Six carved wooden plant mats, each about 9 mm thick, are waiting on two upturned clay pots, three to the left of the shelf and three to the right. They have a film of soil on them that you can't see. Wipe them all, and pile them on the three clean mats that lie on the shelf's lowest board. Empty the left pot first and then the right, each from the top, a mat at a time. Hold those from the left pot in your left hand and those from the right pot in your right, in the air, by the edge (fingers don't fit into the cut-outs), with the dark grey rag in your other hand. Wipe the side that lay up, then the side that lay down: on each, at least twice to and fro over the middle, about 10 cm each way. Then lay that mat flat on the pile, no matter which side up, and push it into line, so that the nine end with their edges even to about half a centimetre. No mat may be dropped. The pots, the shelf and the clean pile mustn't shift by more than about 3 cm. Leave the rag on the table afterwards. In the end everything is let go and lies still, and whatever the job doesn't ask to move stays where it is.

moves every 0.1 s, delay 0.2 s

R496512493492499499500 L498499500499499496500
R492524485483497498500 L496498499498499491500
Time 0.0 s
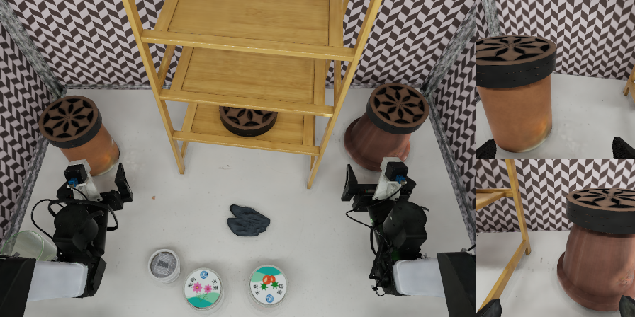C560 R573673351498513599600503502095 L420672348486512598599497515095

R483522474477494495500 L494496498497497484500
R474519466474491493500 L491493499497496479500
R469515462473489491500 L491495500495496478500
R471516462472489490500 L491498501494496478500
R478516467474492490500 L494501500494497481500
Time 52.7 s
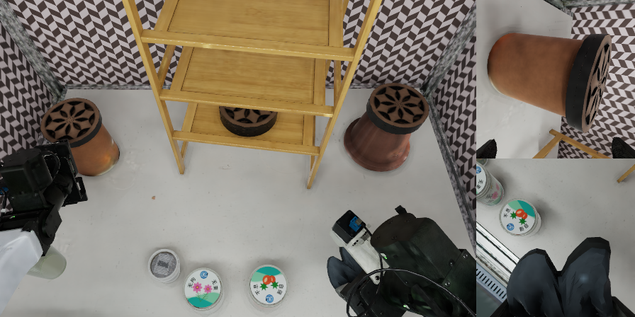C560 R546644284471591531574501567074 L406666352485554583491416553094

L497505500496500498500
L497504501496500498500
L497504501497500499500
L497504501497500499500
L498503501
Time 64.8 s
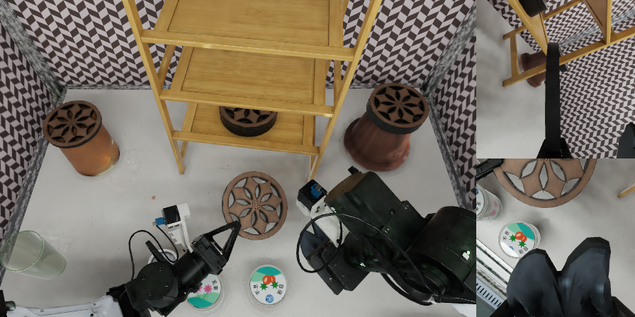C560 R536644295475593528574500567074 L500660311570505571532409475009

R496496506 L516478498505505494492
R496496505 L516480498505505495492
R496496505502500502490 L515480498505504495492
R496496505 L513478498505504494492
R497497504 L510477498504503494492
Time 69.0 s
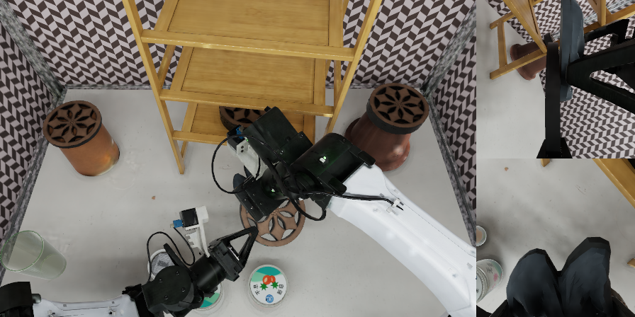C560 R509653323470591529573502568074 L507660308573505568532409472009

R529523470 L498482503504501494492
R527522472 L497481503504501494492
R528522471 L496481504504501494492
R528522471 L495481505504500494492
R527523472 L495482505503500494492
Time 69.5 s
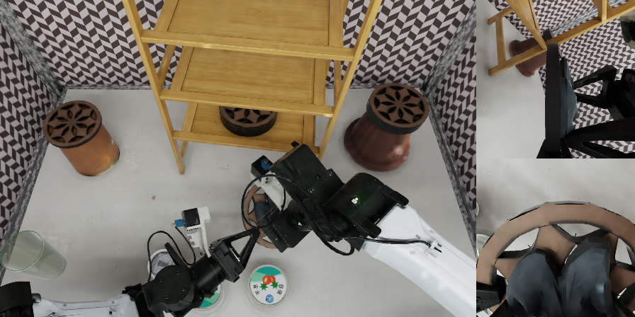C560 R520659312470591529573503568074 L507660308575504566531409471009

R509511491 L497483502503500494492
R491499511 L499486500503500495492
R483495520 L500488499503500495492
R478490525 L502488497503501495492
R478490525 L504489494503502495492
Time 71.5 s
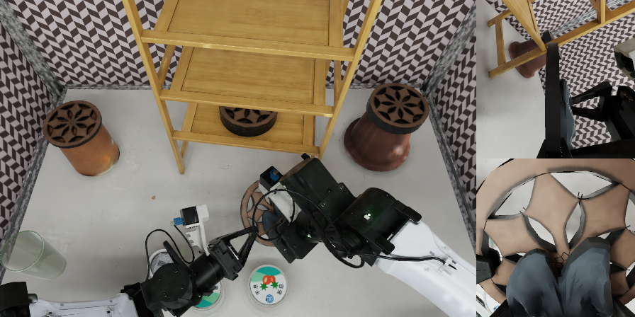C560 R524662307470591529573503568074 L507659309575503567531410470009

R516485484499501497490 L498487502550499538492
R518477482498501497490 L498490502556499546492
R519471481499501497490 L498494503559498551492
R521470480499502497490 L497498503561497554492
R525476476498502496490 L497500504561496555492
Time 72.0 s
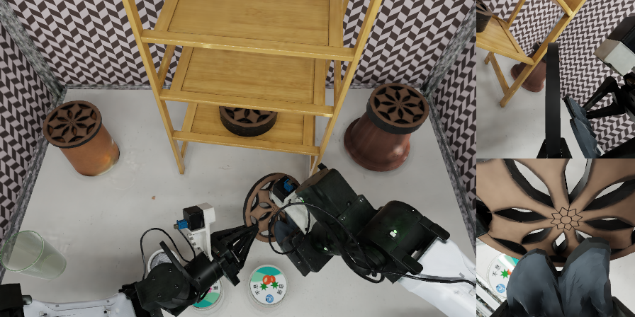C560 R528655303470591529573503568074 L507655308575499566557452433009

R528480473497502495490 L497502504562496556492
R530486470496502494490 L497502504561496555492
R530491471496501494490 L497502504557496552492
R526497475496501494490 L497502504545496541492
R517497484497501495490 L497502504546496542492
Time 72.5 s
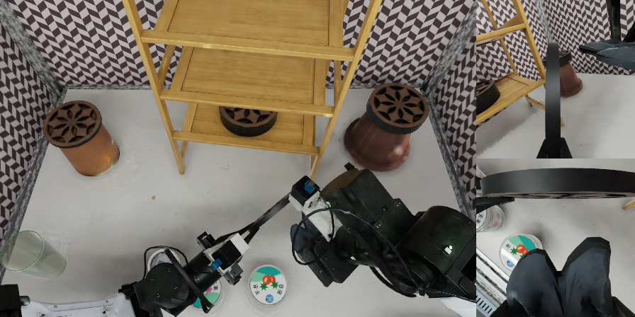C560 R534646296471591529573502568074 L507654308575498566560545433009

R509493492498502496490 L497502504550496546492
R502493500500501498490 L497502504549496545492
R499497503 L497502504544496540492
R499501504 L497502504537497534492
R498501504 L497502504532497529492
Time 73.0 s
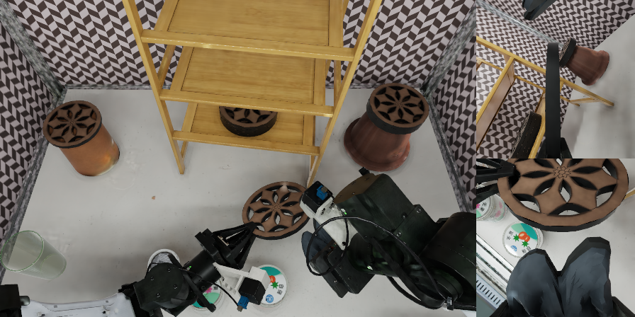C560 R536643294472592528573502568074 L507654308575498566520596480009

R498499505501502499490 L497502504534497531492
R498498505 L497502504537497534492
R497498506 L497502504538497535492
R497498505 L497502504527497525492
R499500503 L497503504516498516492
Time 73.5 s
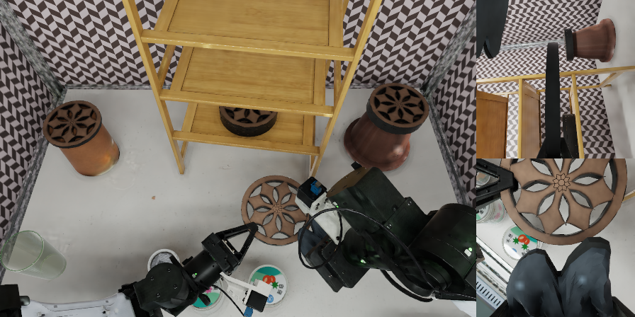C560 R535642296473592527573502568074 L507654308575497566487597519009

L497502505508498508492
L497502505504498504492
L497502504502498503492
L497502504
L497502504
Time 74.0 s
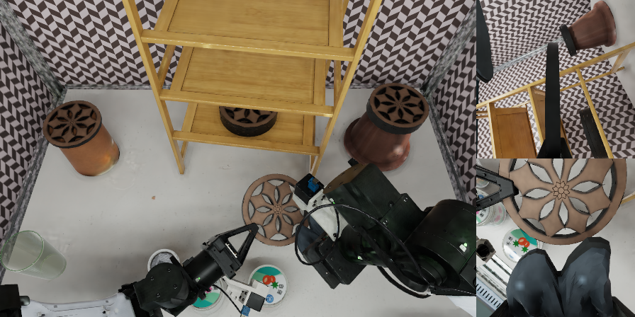C560 R534642296473592528574501567074 L507654308575497566475591532009

L497502503
L498502502
L499502501
L500502500
L500502500
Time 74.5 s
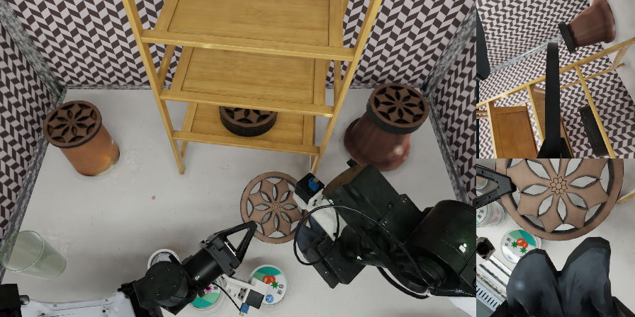C560 R534642297474592529575500567074 L507654309574497567474591533009

L500502500
L500502500
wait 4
R494513506500499501490
R488525512
R487528513
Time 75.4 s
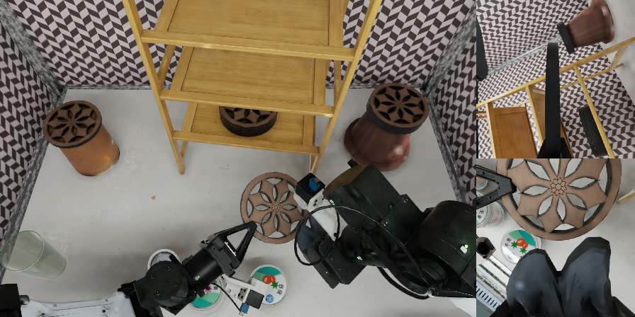C560 R534644297474592529575500566074 L507655309574498567473591532009

R483529518500499502490
R479530522501499504490
R482525518500499503490
R483522517500499503490
R484519516501498503490
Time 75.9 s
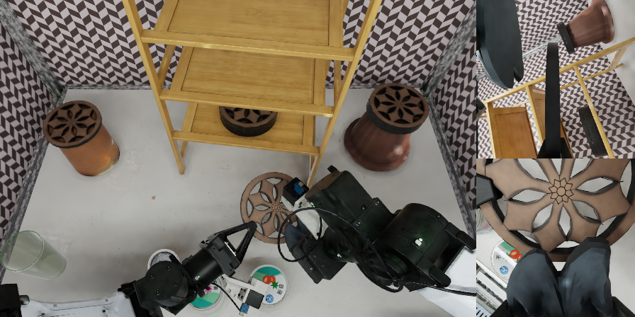C560 R530656301474592528575501567074 L507655309574498567474591532009

R485521516
R486522515
R480508522 L501501498
R474497528 L503497496
R472490530 L505494494502502496492
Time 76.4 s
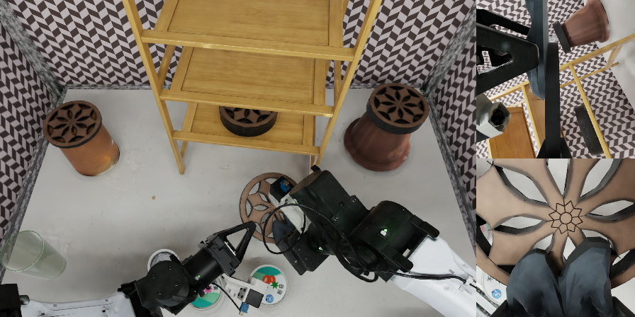C560 R525662306472592529574501567074 L506657310573501569470591530009

R470484532 L507491492502503495492
R472484531 L508491490503504495492
R475486529 L507491491503503495492
R477488528 L507491491503503495492
R478490527497500498490 L507492491503503495492
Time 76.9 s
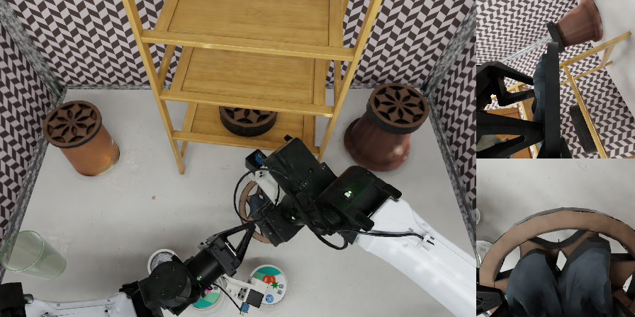C560 R512654320470590531574502568074 L506659309572503569469590529009

R479491526497500498490 L506491492503502495492
R497503507497500498490 L504490494503502495492
R516516486496500498490 L502488496503502495492
R525522476496500498490 L501487497503503495492
R529522472497500498490 L500484499503502495492
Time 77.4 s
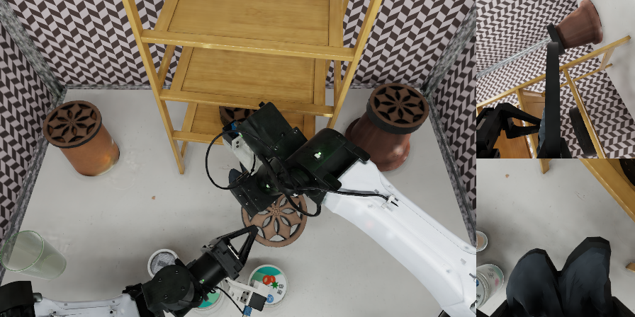C560 R507651325470590531574502567074 L507660309572503569469591528009

R526520474 L499483500504502495492
R523518477 L499483500504502495492
R524519476 L497482501504502495492
R524519476 L497482502504502495492
R524519476 L497483501504502495492
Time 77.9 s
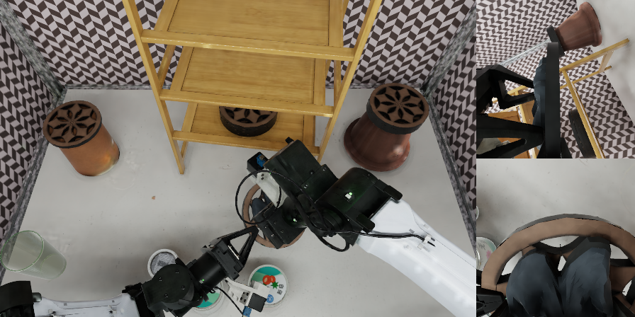C560 R518659313471591529574502567074 L507659309573503568470591529009

R506507495 L499484498504502495492
R488495515 L501486496503502496492
R479489525 L502488495503502496492
R474486530 L503488494503502496492
R475486529 L504488494503502496492
